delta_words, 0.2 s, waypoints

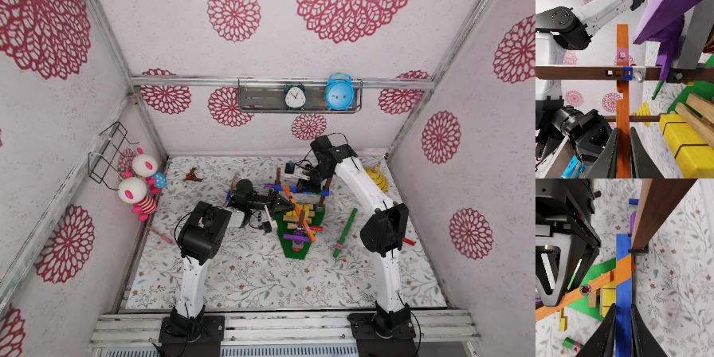R 132 739 531, -50 87 7, 11 -1 99, 18. L 100 747 456, 99 0 -14, 0 100 0, 17. Camera 909, 1 79 62, 100 -2 0

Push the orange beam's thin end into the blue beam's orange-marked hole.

R near 1 tipaway 0 close 18 L left 1 away 6 tipnear 1 ccw 1 close 17
